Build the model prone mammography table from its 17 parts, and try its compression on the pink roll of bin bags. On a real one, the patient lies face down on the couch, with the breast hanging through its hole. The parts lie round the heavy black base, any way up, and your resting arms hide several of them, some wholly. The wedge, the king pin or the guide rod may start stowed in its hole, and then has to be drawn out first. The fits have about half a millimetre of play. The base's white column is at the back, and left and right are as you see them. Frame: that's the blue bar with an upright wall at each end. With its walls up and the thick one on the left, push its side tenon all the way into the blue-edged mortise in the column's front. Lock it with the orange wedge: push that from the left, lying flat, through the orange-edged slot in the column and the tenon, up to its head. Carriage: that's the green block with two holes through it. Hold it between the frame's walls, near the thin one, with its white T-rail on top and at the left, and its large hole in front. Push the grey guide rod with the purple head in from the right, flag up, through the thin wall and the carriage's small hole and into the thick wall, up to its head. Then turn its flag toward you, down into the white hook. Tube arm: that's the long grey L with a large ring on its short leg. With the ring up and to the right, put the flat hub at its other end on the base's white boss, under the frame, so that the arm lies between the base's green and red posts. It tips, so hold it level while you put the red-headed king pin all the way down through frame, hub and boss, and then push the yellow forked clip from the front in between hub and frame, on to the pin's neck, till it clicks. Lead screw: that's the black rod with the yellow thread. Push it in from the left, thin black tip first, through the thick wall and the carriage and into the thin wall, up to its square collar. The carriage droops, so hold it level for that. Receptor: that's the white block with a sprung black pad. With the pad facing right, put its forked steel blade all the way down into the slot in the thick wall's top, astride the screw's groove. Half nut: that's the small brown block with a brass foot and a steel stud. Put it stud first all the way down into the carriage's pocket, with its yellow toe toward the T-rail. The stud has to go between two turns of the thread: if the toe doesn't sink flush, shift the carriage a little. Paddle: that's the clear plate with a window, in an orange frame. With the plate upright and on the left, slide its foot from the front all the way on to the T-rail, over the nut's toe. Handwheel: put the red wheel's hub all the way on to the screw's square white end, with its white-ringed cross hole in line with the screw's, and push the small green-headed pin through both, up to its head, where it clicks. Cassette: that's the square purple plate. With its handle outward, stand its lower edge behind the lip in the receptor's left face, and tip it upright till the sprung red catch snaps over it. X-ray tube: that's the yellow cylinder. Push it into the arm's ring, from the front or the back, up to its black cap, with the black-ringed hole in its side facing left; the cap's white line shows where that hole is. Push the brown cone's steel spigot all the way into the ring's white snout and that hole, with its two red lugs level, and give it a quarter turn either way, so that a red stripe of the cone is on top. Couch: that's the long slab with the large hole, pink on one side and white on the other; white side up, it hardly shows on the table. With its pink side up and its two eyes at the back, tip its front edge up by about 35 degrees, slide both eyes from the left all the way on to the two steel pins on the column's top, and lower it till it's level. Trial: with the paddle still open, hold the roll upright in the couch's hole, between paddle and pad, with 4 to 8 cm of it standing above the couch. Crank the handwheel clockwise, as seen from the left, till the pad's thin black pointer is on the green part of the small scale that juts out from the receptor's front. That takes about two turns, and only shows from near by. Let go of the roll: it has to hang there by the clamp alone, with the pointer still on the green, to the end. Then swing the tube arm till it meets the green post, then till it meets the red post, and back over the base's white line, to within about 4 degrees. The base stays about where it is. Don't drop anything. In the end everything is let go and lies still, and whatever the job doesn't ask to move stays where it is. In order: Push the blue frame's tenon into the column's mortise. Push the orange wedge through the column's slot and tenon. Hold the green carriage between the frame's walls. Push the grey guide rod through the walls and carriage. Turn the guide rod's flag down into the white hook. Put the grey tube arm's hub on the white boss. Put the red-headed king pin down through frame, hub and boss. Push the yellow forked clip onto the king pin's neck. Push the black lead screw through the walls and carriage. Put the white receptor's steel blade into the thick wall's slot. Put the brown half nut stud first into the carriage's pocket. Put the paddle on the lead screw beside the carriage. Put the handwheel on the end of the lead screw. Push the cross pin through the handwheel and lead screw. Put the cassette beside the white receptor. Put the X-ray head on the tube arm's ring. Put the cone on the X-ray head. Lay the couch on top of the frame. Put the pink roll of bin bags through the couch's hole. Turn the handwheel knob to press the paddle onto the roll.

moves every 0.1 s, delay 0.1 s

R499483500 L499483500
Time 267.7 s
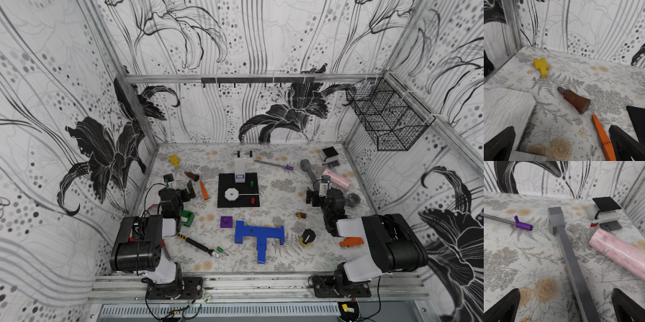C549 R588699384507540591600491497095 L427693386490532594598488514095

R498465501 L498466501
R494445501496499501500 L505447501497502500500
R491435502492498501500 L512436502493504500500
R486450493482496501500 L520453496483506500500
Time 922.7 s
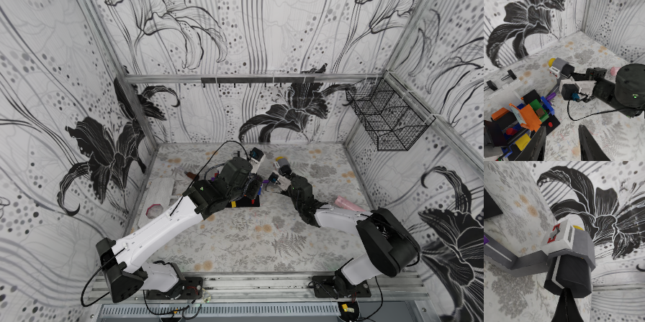C549 R549680391492531595549418531000 L513639358554553565577499436032

R496497472498498507500 L486507535486484501500
R492498469497496513500 L481515537483481502500
R487506475494494518500 L477521532481481502500
R484515479490493520500 L475522530480481502500
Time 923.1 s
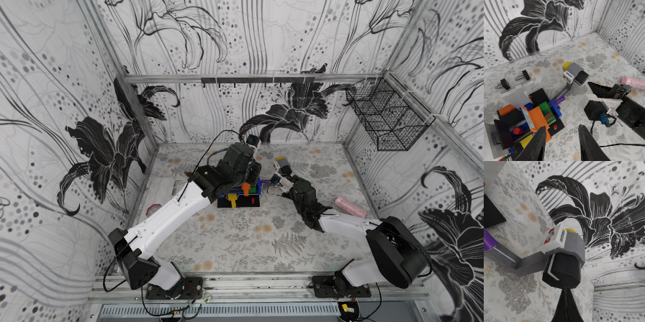C549 R548676386488528595555422530000 L510637369545559567586493449032

R481517483489493521500 L472522528480480502506
R480515484488492523500 L471523526480480501506
R479514484488492523500 L470526523480480501509
R479514484487492523500 L468528521480480501506
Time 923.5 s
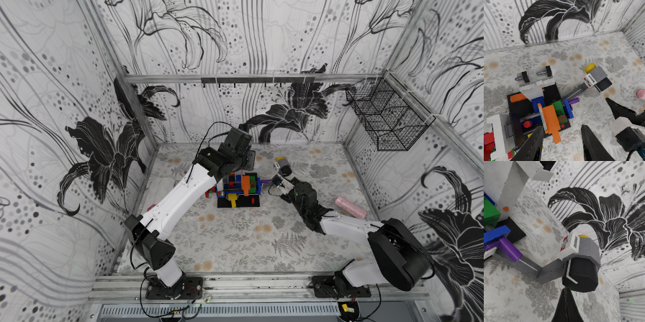C549 R544678384476531592567437539000 L503640381531569565594486470039

R479514484487492523500 L467528520480479501508
R479514484486492523500 L465529518480479501506
R480515483485492522500 L464530516480478501509
R480515483485492522500 L462531514480478501506
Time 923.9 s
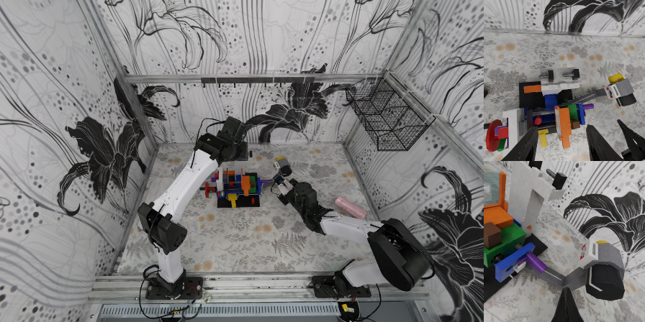C549 R538679381462532587576457549000 L494645390519578560598482492050

R481516483484492521500 L462533512481478501500
R481516483483492521500 L461535509481477501500
R482515482482492520500 L460538507482477502500
R482514482482492520500 L460539508483476502500
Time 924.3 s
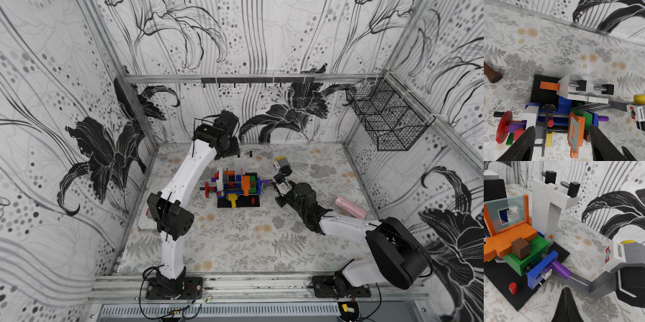C549 R532680379450532581579477557000 L485650396509584553597481514054

R488513485486494514500 L470531502487483502500
R494512488490496509500 L470531503488482503500
R498511491493498504500 L468531503489481504500
R501511493495499502500 L471529503490484504500
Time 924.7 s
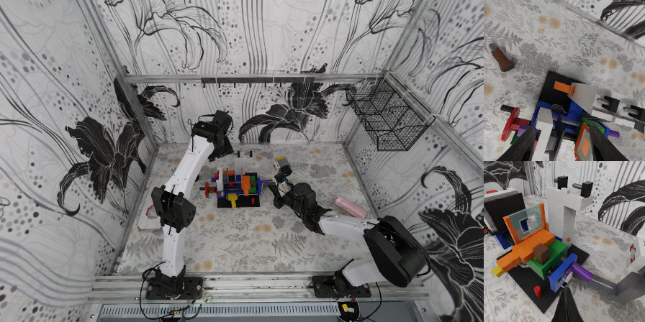C549 R528681376440532573577498564000 L476658400501590544592482535054

R502511494496500500500 L467535504490482505500
R502511494496500500500 L465537504491481506500
R502510495497500499500 L469535503491482506500
R501506497 L467543504491482507500
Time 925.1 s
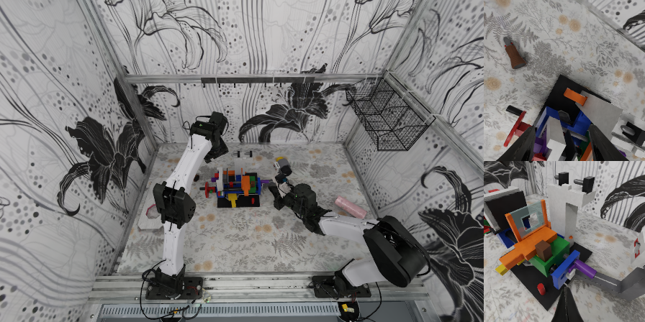C549 R528682375439533572577501564000 L469664403494592539585485550054

R500504498 L467547504492481507500
R500502499 L468545502493482507500
R500502499 L466545502495481508500
R500502499 L466547502496481508500
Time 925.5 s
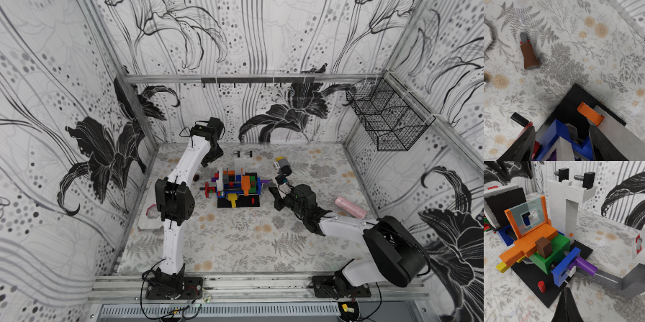C549 R528683374439534572577501564000 L462674405486593533578490562054

R500502499 L466547500496482508500
R501502500 L466546500497483508500
L467544499497484508500
L470542497497486508500
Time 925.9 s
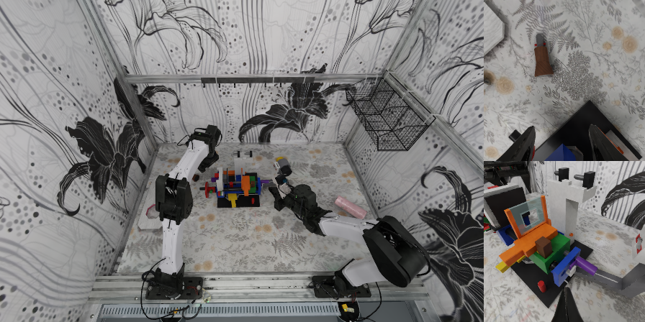C549 R528683374439534572577501564000 L454686406477593528566494575054

L473538496497488507500
L477533497496491506500
L480529497496494505500
L482526496496496505500
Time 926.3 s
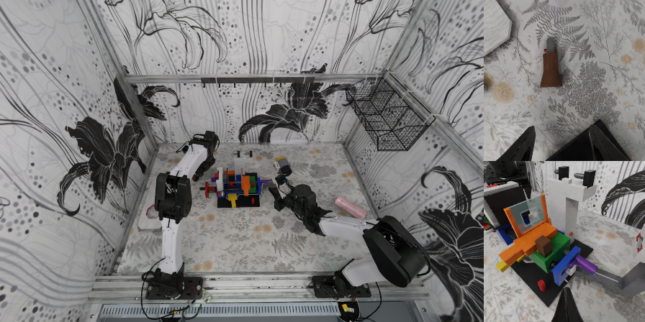C549 R528684374439534572577501564000 L449694407472592527559494581054

L484525493495497505500
L485523493494497505500
L485522493494497505500
L484524492494497505500
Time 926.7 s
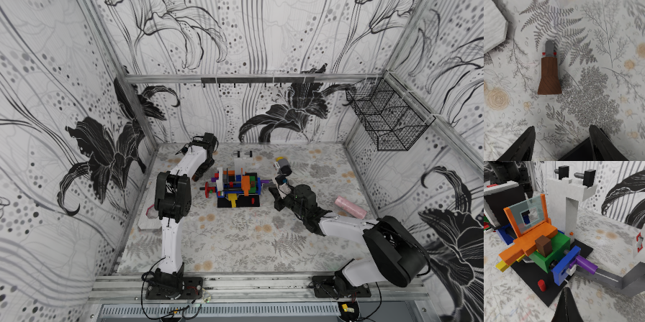C549 R528684374439535572577501564000 L448698408472592528558493581054

L484524491493497505500
L485522490493497505500
L487519490493498505500
L488517488493498505500
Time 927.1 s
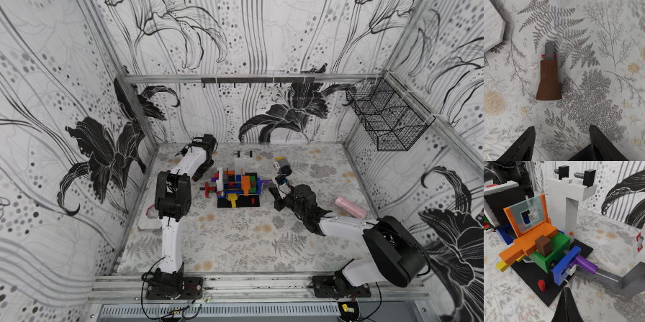C549 R528684374439535572577501564000 L447700409472592528557493582054

L488516488493498505500
L488516487493498505500
L488516487493498505500
L489514488493498505500
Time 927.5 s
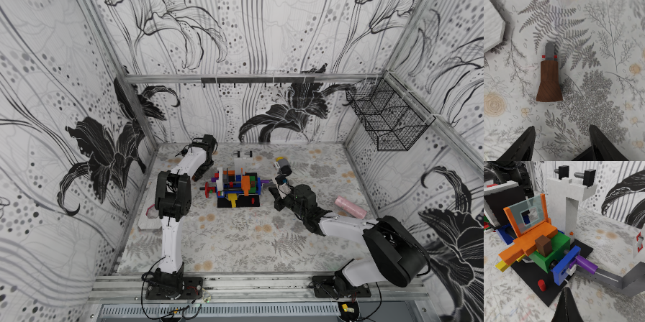C549 R528684374439535572577501564000 L446701409471592527557494582054

L492509492495499503500
L496504495497499502500
L498499497
L500499498
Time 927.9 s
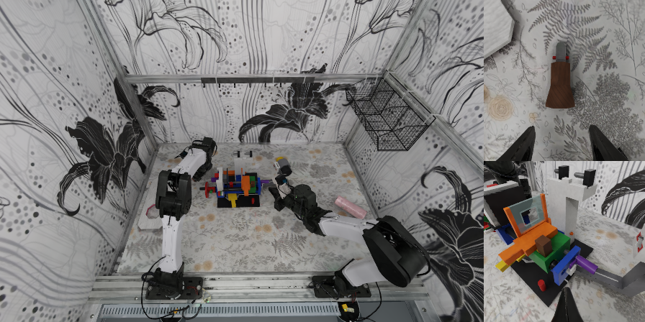C549 R528684374439535572577501564000 L444704407467592523556499583054

hold
hold
hold
hold
L501499501
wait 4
L498507503
L496513504
L494517505
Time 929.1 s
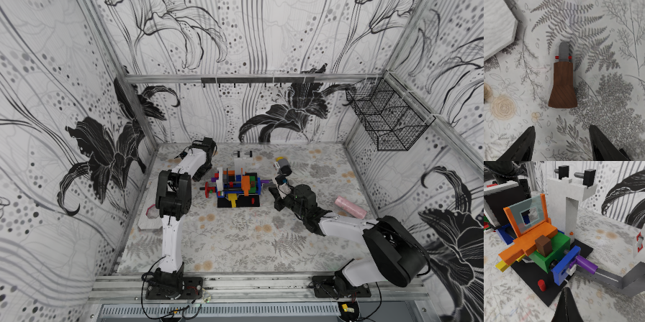C549 R528684374439535572577501564000 L443704407467592522555500583054

L493521505
L493520505
L495517505
L496514504
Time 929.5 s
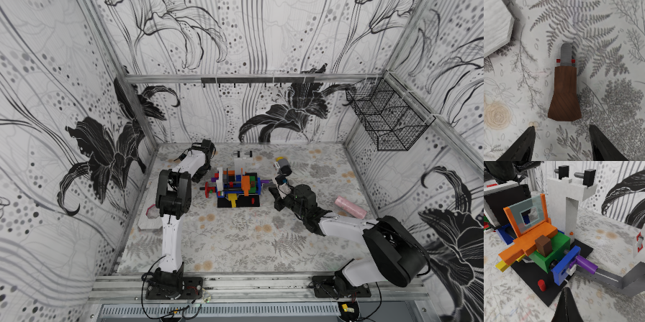C549 R528684374439535572577501564000 L441709407466592521554500584054

L497513504
L497513504
L496515504
L497514503
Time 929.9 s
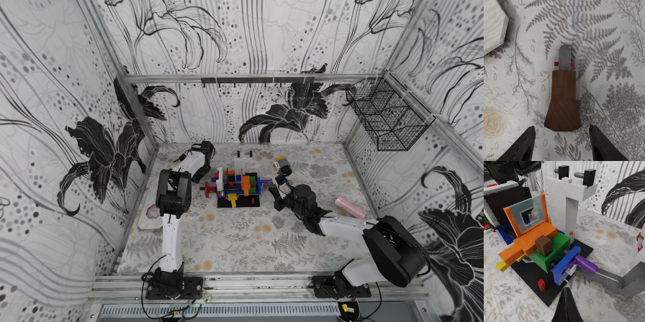C549 R528684374439535572577501564000 L441711408466592522554500584054

L497511501
L499508501
L499506501499502499460
L499505501499502499460
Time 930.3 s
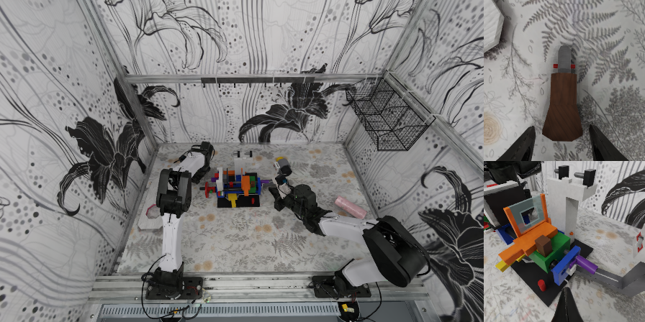C549 R528684374439535572577501564000 L440713409466592522554500584045

L499505500499502499464
L500505500499501499463
L500505500499501499463
L501505499
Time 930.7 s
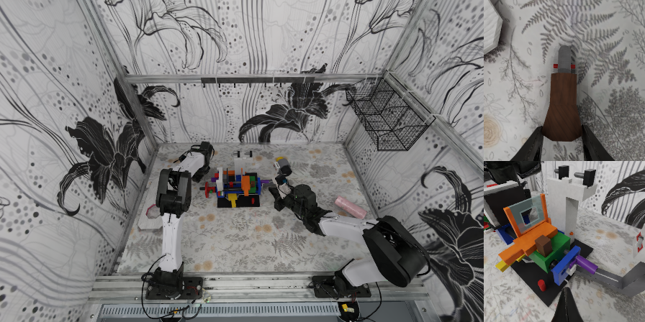C549 R528684374439535572577501564000 L440713409466591522555500583037

L501505499
L501505499
L501505498
L501505499
L501505499
L501505499
L501505499
L501504499
L500504499
L500504499
L500504499
L500504499
R496500495496503506500 L501492500
R493501489492505513500 L501480502
